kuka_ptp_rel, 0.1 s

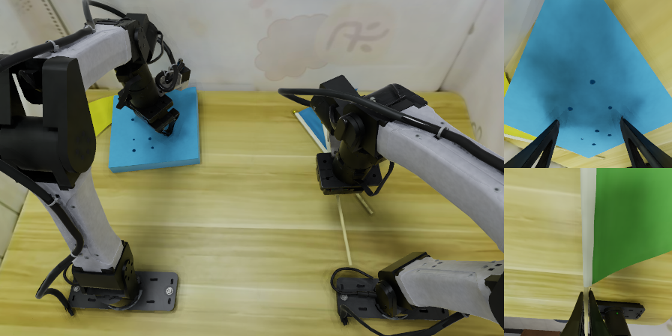R joints 29 77 54 -68 0 24, 181 -148 98, 0 0 -100, 10 -99 0, 5. L joints -3 111 80 -59 0 37, 357 236 48, 0 1 -100, -63 -78 0, 79. Camera -78 -5 715, 44 3 -90, 3 -100 -1

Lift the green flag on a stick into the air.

R: GRIP(0.0)
L: PTP_REL {A1 0.03, A2 0.17, A3 -0.25, A4 0.37, A5 0.00, A6 0.03}
L: GRIP(79.9)
